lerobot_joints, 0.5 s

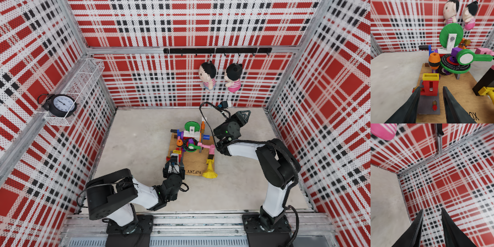R joints 31 108 61 81 84 -99, 419 -246 295, 59 -81 5, -37 -21 91, 35. L joints -63 88 15 59 -56 -11, 262 99 136, 98 -10 -15, -11 -99 -2, 44. Camera -126 56 880, 64 0 -77, -1 -100 0
{"right_j1.pos": 31.1, "right_j2.pos": 107.8, "right_j3.pos": 60.7, "right_j4.pos": 81.4, "right_j5.pos": 84.4, "right_j6.pos": -98.9, "right_grip.pos": 37, "left_j1.pos": -62.8, "left_j2.pos": 88.4, "left_j3.pos": 14.6, "left_j4.pos": 59.2, "left_j5.pos": -56.1, "left_j6.pos": -11.1, "left_grip.pos": 47}

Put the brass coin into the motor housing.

{"right_j1.pos": 31.1, "right_j2.pos": 107.8, "right_j3.pos": 60.7, "right_j4.pos": 81.4, "right_j5.pos": 84.4, "right_j6.pos": -98.9, "right_grip.pos": 38, "left_j1.pos": -63.0, "left_j2.pos": 86.7, "left_j3.pos": 14.5, "left_j4.pos": 57.1, "left_j5.pos": -57.3, "left_j6.pos": -12.2, "left_grip.pos": 47}
